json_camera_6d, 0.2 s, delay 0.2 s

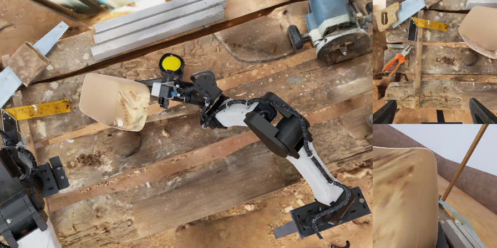R -128 -110 1244, -98 -18 -9, 20 -97 -15, 3. L -325 108 1000, -16 -18 97, 94 -33 10, 94. Camera 1299, 0 -30 -95
{"right": {"position": [-0.128, -0.110, 1.244], "rotation": [0.057, 0.164, -0.985, 0.196, -0.969, -0.150], "gripper": 0.003}, "left": {"position": [-0.325, 0.108, 1.000], "rotation": [-0.300, -0.927, -0.223, 0.940, -0.327, 0.097], "gripper": 0.094}}

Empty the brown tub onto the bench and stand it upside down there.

{"right": {"position": [-0.155, -0.056, 1.243], "rotation": [0.177, -0.154, -0.972, -0.083, -0.987, 0.141], "gripper": 0.000}, "left": {"position": [-0.325, 0.108, 1.000], "rotation": [-0.300, -0.927, -0.223, 0.940, -0.327, 0.097], "gripper": 0.094}}
